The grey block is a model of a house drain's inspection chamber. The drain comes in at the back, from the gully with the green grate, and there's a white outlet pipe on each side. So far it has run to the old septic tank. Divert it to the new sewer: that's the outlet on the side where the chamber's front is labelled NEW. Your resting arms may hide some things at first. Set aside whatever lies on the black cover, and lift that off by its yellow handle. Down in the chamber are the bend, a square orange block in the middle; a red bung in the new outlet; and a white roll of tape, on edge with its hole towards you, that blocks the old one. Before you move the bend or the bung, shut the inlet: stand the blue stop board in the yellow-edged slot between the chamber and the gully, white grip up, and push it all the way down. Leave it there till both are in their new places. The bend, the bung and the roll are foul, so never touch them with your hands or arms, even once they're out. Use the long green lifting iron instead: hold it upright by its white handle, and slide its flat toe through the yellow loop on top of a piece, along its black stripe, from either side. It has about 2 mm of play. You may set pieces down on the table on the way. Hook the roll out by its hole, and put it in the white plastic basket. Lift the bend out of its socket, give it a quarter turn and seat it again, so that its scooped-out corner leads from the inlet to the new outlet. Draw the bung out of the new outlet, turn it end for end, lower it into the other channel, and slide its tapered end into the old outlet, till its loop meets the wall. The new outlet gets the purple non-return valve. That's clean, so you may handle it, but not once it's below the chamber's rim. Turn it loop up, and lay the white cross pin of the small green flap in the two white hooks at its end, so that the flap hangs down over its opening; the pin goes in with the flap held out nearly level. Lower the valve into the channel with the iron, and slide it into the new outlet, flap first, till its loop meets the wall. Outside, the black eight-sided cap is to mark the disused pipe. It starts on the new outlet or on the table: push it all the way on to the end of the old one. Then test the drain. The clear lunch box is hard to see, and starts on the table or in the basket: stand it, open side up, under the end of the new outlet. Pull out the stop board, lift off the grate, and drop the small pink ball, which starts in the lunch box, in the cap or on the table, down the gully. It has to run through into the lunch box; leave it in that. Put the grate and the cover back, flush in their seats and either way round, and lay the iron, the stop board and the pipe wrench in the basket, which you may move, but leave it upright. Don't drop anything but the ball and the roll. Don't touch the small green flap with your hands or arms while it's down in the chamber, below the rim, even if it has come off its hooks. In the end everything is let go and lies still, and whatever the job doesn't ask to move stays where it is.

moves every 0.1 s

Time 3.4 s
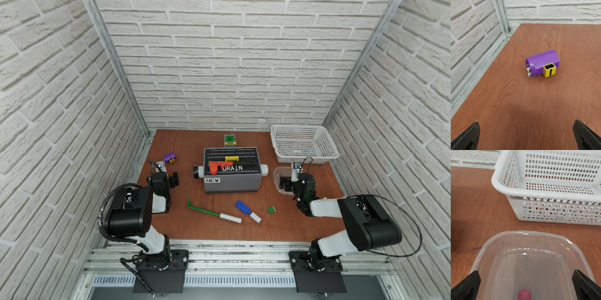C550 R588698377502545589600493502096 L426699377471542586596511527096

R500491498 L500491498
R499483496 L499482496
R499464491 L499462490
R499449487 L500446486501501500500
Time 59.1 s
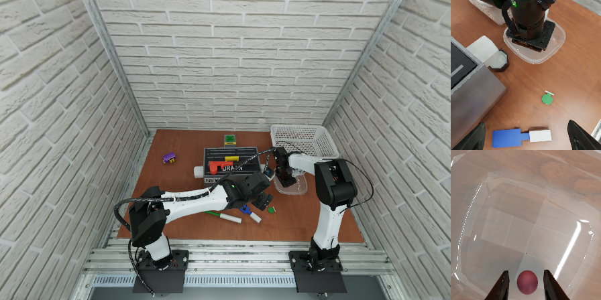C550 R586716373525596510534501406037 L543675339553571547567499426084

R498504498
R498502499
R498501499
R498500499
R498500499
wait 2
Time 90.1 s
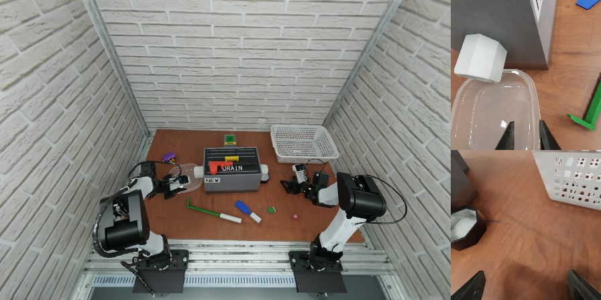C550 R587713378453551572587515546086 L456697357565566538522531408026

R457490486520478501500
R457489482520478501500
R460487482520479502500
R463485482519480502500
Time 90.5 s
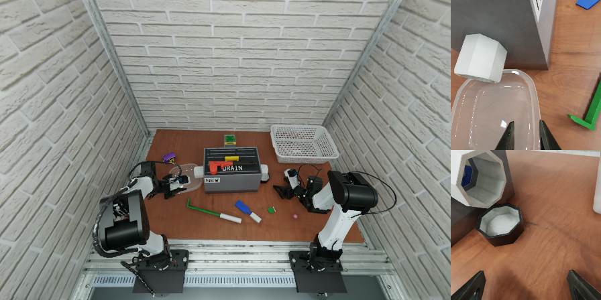C550 R576713373440541568577509563086 L456697357565566538522531408026

R473484488517484501500
R480483492515487501500
R488487495511491501500
R491492494507494501500
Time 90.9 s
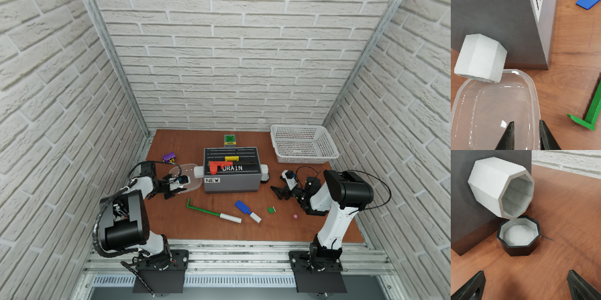C550 R571710373433533567571502570086 L456697357565566538522531408026

R492495493504495501500
R493496493503495501500
R493498492502496501500
R494498492502496501500
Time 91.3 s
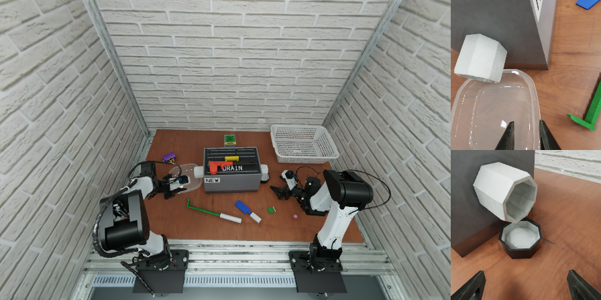C550 R570709372432531566570501571086 L456697357565566538522531408026

R495499493502497500500
R497499496
R498499498
hold
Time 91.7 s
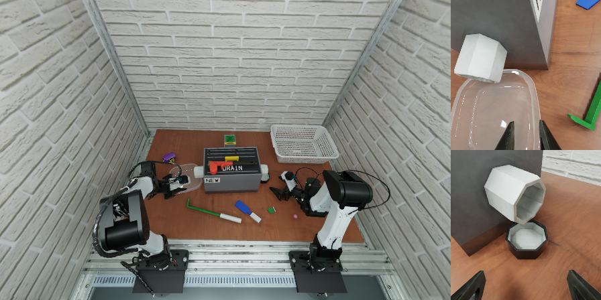C550 R569708371431530565568500573086 L456697357565566538522531408026

hold
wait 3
R498503508500501500500
R495505517501503500500
R490509523501503500500
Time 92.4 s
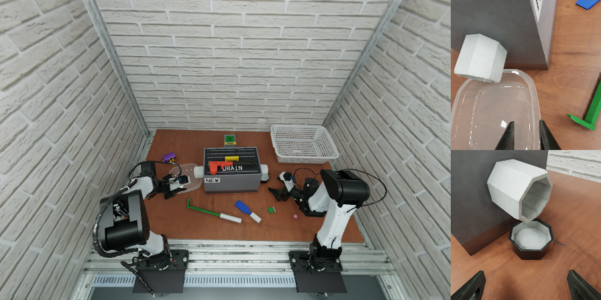C550 R567711371429531564567500574086 L456697357565566538522531408026

R488509529502505500500
R490505528502505500500
R492503526502506500500
R494500523501506500500
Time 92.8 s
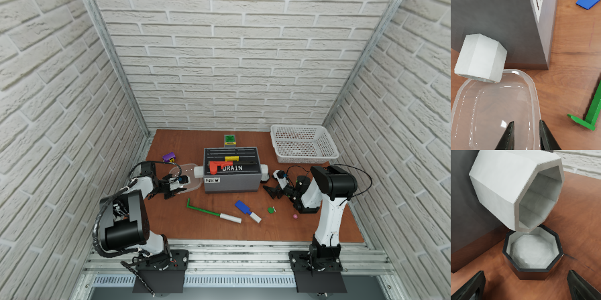C550 R562714377429531564567500574086 L456697357564566538522531408026

R494501522500506500500
R494501521500505501500
R494501520500505501500
R494501516500504501500
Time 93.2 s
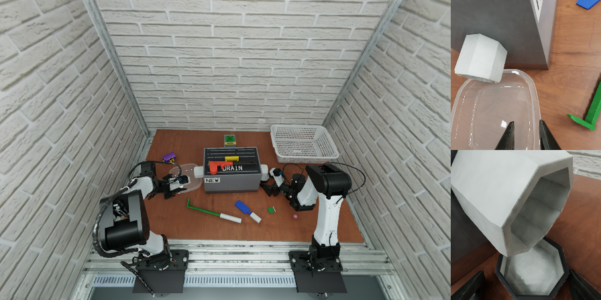C550 R558715380430531564567500574086 L456697357564566538522531408026

R494500512500503501500
R498500509
R502500508500503500500
R503500508500504500500
